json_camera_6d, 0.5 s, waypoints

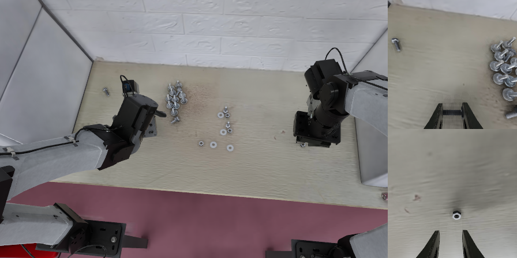R 291 32 702, 2 43 90, 97 20 -12, 30. L -149 -36 750, -3 -35 94, 99 -10 -1, 26. Camera 703, -4 -41 -91
{"right": {"position": [0.291, 0.032, 0.702], "rotation": [0.229, -0.880, 0.416, 0.973, 0.198, -0.117], "gripper": 0.030}, "left": {"position": [-0.149, -0.036, 0.750], "rotation": [-0.101, -0.931, -0.350, 0.995, -0.104, -0.010], "gripper": 0.026}}

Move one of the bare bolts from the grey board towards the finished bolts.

{"right": {"position": [0.293, 0.030, 0.706], "rotation": [0.226, -0.882, 0.413, 0.974, 0.193, -0.121], "gripper": 0.029}, "left": {"position": [-0.141, -0.021, 0.773], "rotation": [-0.026, -0.942, -0.334, 1.000, -0.021, -0.017], "gripper": 0.021}}
